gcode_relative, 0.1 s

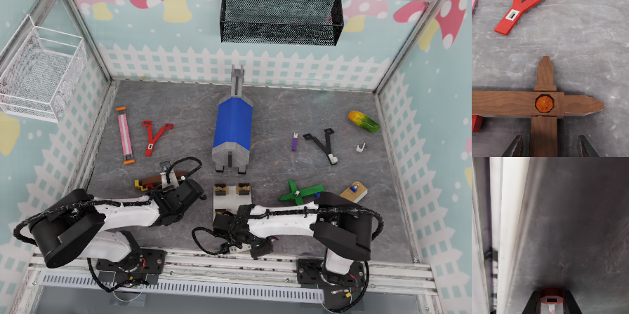R 77 -97 15, 9 -27 -96, 95 31 0, 19. L 247 212 37, 74 24 -63, 31 -95 0, 44. Camera -145 -12 944, 49 2 -87, 6 -100 1

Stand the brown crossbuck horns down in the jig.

T1 G91 G1 X0.0 Y0.0 Z0.0 A0.0 B0.0 C0.0 S0.0
T2 G91 G1 X-0.5 Y0.4 Z-2.0 A-0.1 B-0.1 C0.2 S44.3
